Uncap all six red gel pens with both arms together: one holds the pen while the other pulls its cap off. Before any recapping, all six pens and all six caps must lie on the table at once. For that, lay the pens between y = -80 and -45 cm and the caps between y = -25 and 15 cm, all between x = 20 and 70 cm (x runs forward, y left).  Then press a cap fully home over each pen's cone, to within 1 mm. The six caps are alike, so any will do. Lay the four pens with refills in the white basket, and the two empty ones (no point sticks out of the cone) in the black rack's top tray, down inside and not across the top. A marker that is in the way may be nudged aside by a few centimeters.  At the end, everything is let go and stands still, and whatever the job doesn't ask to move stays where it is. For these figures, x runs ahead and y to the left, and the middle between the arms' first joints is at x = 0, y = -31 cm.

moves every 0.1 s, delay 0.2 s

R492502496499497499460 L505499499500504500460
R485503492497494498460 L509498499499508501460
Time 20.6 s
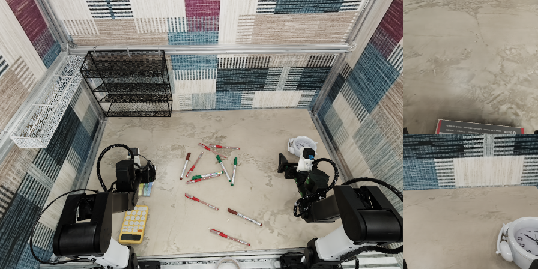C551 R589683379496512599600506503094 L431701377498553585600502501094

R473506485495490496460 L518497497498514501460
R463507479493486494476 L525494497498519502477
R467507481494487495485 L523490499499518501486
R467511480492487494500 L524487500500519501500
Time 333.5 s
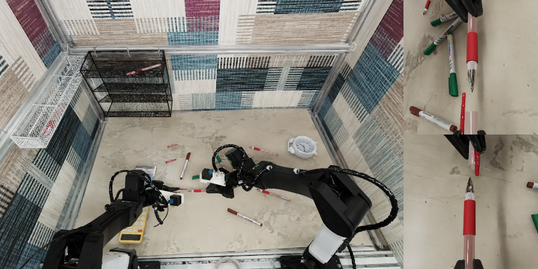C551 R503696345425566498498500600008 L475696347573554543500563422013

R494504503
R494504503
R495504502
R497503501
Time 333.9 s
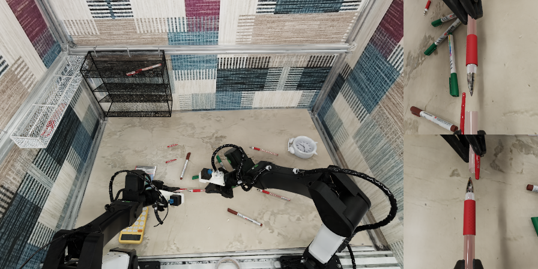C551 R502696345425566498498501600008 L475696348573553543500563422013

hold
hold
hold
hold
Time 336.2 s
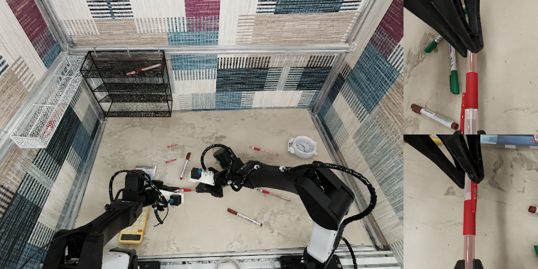C551 R493697346424565497497501600008 L475697348572554544500563422013

R497500499 L502498499
R497500499 L502498499
R497500499 L502498499
R498499500 L502498500
R498499500 L502498500
R498499500 L502498500
R495499500 L504498500
R493499500 L506498500
R490499500 L509497500
R489498499 L512497500
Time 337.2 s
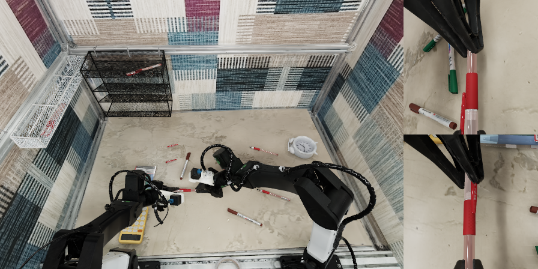C551 R492697346424565497497501600008 L475697348571555544501562422013

R487498499 L515497500
R485497499 L517496499502503497490
R485496498 L517494499503504496490
R485494498502499503493 L517492499504505496490
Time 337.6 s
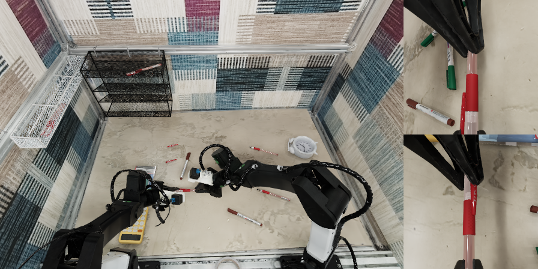C551 R492699346425566497497502600008 L474698348568558545502560420013

R489492498502499503493 L513489498505506495490
R492491498502499503493 L510488498505506495490
R495491498502499504493 L507488498505507495490
R495491498502499504493 L507488498505507495490
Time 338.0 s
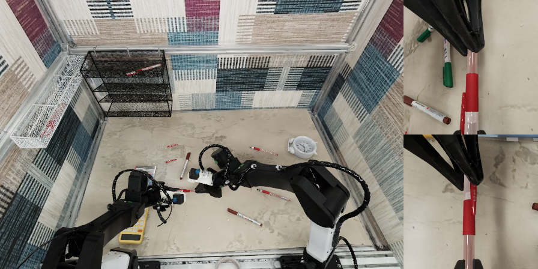C551 R492699346426567496497503600008 L474699348567559545502560420013

R498491498502499503493 L505488498505507495490
R501492498502499503493 L503489498505506495490
R505492498502499503493 L500489497504506495490
R505493498502499503493 L501490497504505495490
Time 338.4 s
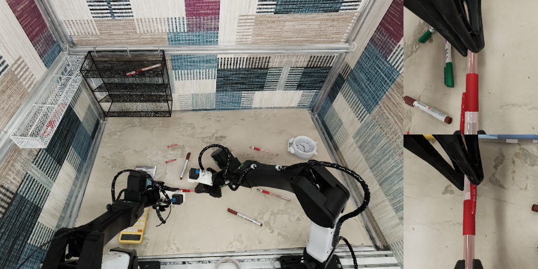C551 R492699346425567497498502600008 L474699348568558545502561421013

R506493497502499502493 L503491496503505495490
R507494497 L505492496502505496490
R508495497 L505492496502505496490
R508495497 L505493496502505495490
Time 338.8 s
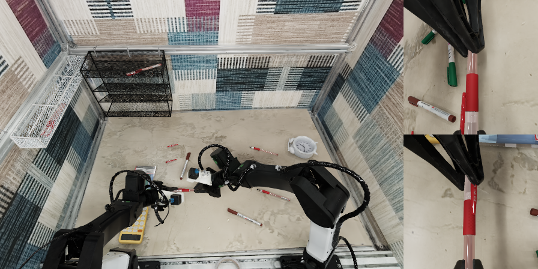C551 R491698347425566497497502600008 L473698349568557546501562422013

R508495497 L505492496502505495490
R506496498 L504493497502504496490
R505497499 L503495498501502498490
R503499499 L502497499
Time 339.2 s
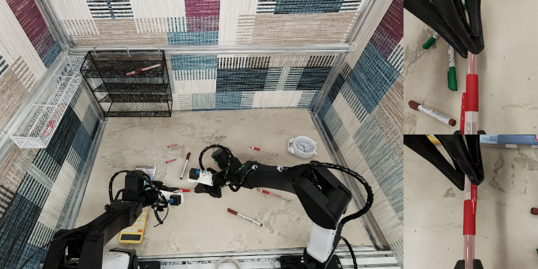C551 R492697346424565497498501600008 L474697348572554544500563422013

R502501499 L501499500
R501502499
R501502499
R501502499
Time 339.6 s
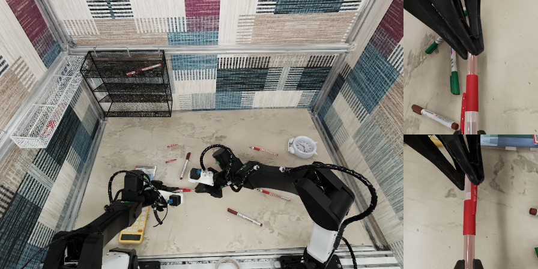C551 R492697346424565497497500600008 L475696348573553544500563423013

R501502499
R501502499
R501502499
R500502499
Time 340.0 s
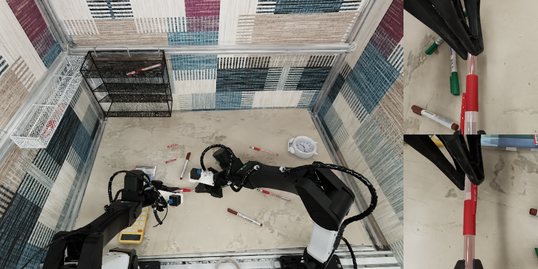C551 R493697346424565497496500600008 L475696347573553544500563423013

R500502499
R500502499
R500502499
R501502499
R501502499
R501502500
R501502499
hold
R500502499
R500502500499500500525
R501502500499500500525
R501501500499500500520 L499501501
R500501502 L497506500
R500501503 L496508498499498503490
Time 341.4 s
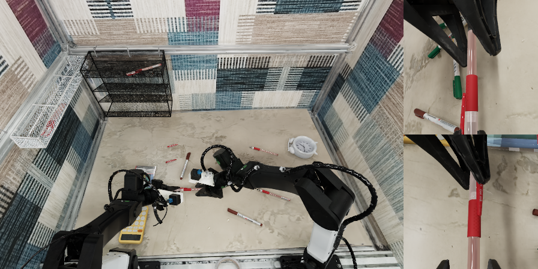C551 R493697345423564496495501600032 L476694348574551543501564423013

R500501503 L496508499499498503490
R500501502 L496508499499498502490
R500500503 L496507498
R500500502 L497507498
R504495503 L491505497
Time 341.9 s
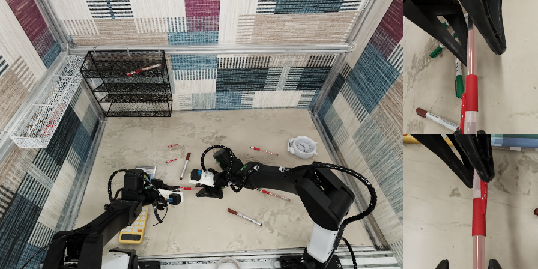C551 R493697345424564495495501600032 L475695348574551544501564423013

R508491502 L484503498
R519485502501501500500 L473495498500498501490
R528477501501501500500 L469487495500497500490
R535478498502502501500 L485469497501494499490
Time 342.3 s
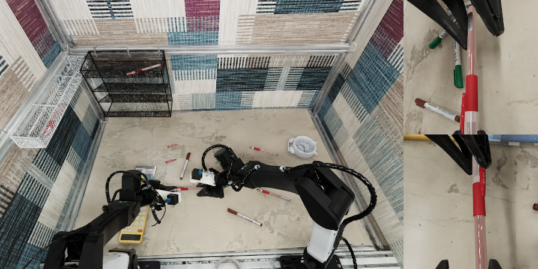C551 R495698346425566496497503600032 L469697349570554547503563423013

R537482494502502502500 L502456500502491498490
R535492491501502501500 L513453500501489497490
R534497491500502501500 L512455502498484497490
R533496493501502501500 L508458505496479498490
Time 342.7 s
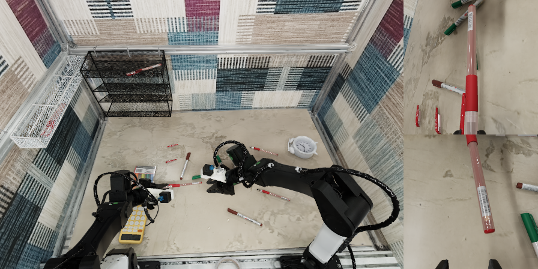C551 R507694347425566500502502600032 L467686348566551555509568427013

R532495494502502501500 L505460507496478498490
R532494494502502502500 L498458507496476498490
R533494494502502502500 L490457508497474499490
R532496493502502501500 L487458506497475499490
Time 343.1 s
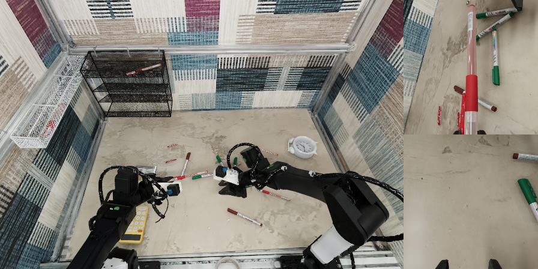C551 R518696347425567504507502600032 L471673349558550564520568429013

R531496493502502501500 L481457505498476500490
R530496492502501501500 L476458503498476500490
R531497492501501501500 L473457501499477501490
R521497492 L479469499499483501490
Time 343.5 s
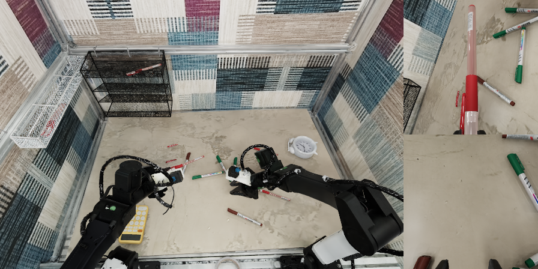C551 R529696347426567508512502599032 L468660351543551575534567434013

R520497491501500501500 L476471497499484501490
R522498490501500502500 L472471496499484501490
R527498490501501502500 L468463496500483501490
R522497492 L474466497501487500490
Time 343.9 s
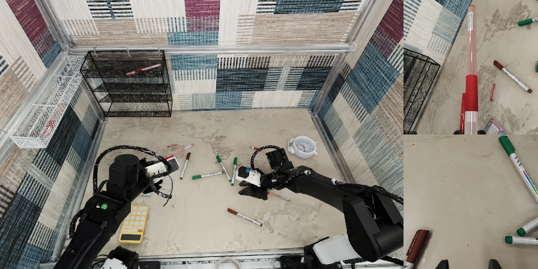C551 R537697346426567511515501599032 L462651351530552580543567440013

R521497491501500501500 L471469497500487501490
R522498490501500501500 L468473496499487501490
R528499490500501501500 L464468496499486502490
R521499490 L472472496500489501490
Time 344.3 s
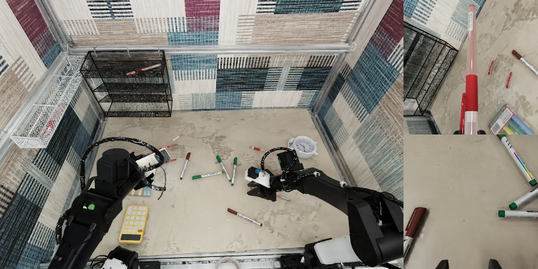C551 R545697347427567514520501598032 L453640350519551584550568447013

R520499489500499501500 L473473495500490502490
R521500488500500501500 L471473493499490502490
R526500488 L466467494500488502490
R520499488500500501500 L474471494501492502490
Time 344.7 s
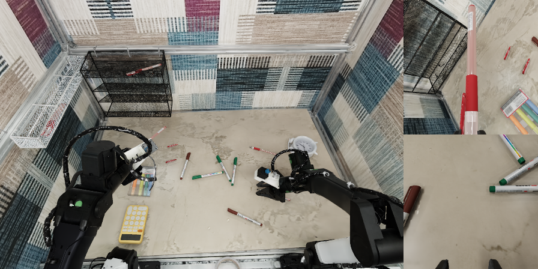C551 R554698347428567517524501597032 L443632350507552585556569453013

R518499488500499502500 L477473493500493502490
R519499488500500502500 L476474493499493502490
R524499489500501502500 L471467493500492503490
R518500490 L478472494501494502490
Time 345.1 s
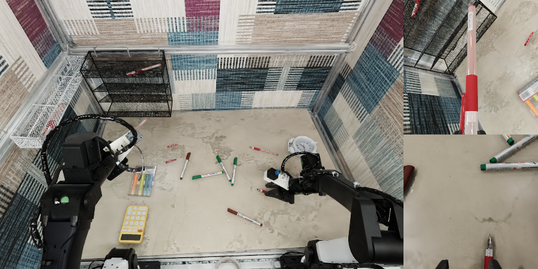C551 R563699347429567521527499596032 L433624349495552585560570461013

R517500489499499502500 L478477493499495502490
R519500490499499502500 L475478493498494502490
R525499493499501502500 L468472492499492503490
R518497494 L478476493501495503490
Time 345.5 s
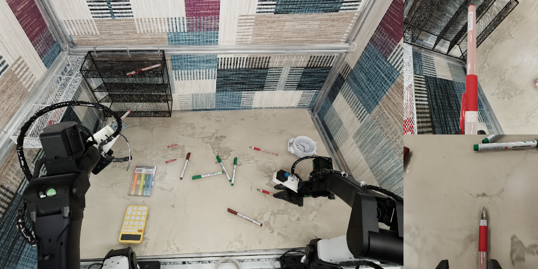C551 R571701345430568523531499595032 L423616348484553583563570467013

R517496494500499502500 L478481493500495502490
R518496493500500502500 L474483493499495502490
R524497493499501502500 L465479493499492502490
R517497493 L475483495499495502490
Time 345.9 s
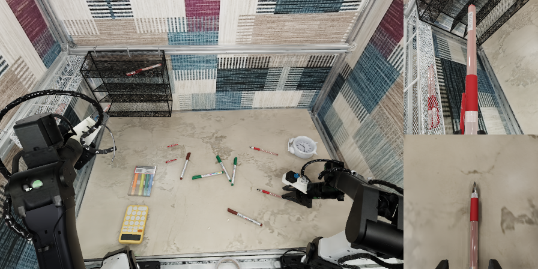C551 R580702345432568526534499594032 L413610347474553581565572474013

R506496493 L477487494499496502490
R497495493499497502500 L474489493499495503490
R495495494 L464487492499493503490
R495495495 L473489495499495503490
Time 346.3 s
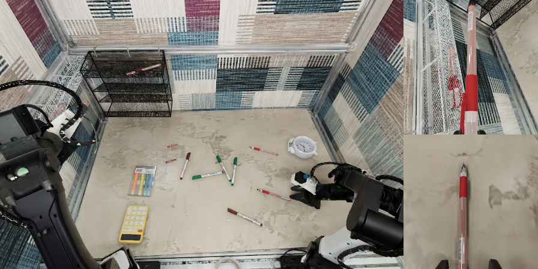C551 R585702345432568528536498593032 L401606345465554577566572480013

R495495495 L473490496499496503490
R495495495498499502500 L471491495498496503490
R496496496 L463489494498493503490
R498496498 L472491496499495503490
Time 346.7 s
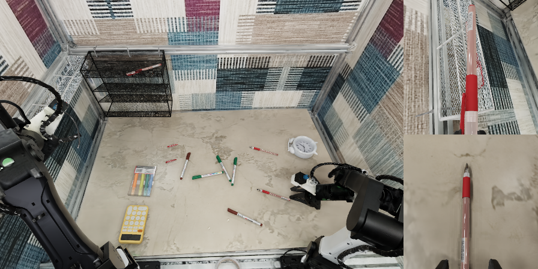C551 R585702344431567527535499594032 L389604343457555572567573485013

R499497499 L474499498493496502490
R499497500 L472505498488495502490
R499498500 L475503498488495502490
L477514497484495501490
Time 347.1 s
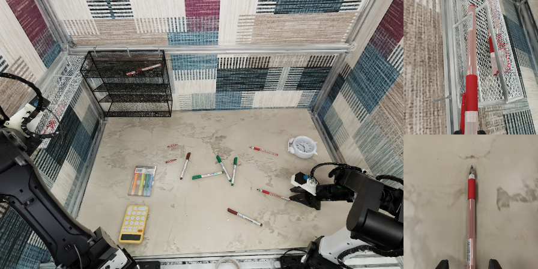C551 R584701344430567525535501594032 L378603343451557566566573486013

L481520496480495500490
L487517499482497501490
L492517502485498500490
L500515510491500500490
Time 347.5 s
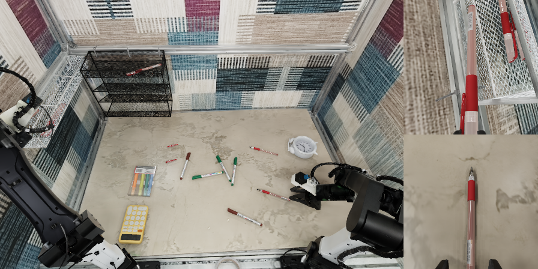C551 R584701344430567526535500594032 L370607345447566553567571479013

L502510518496500501490
L501506526
L498506530502499502490
L495503524503498501490
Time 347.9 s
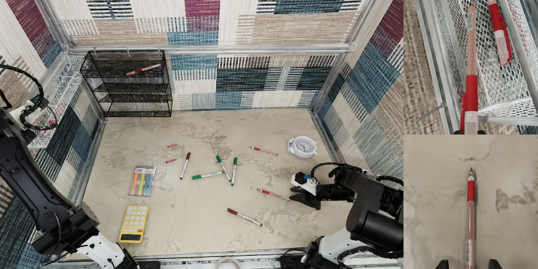C551 R584701344430567526535500594032 L371612350449571548568568471013

L494500521504497502490
L495500518504497502490
L496500519504498502490
L497501515503498501490
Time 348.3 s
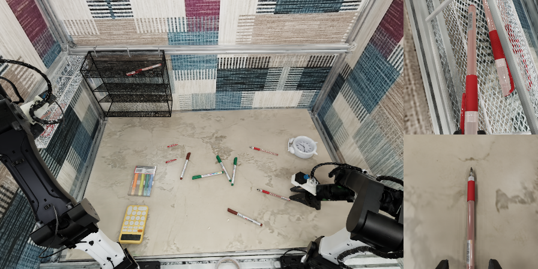C551 R584701344430567526535500594032 L370614356448570549567569472013

L497500514503498501490
L497501513503499500490
L497501513
L497502514
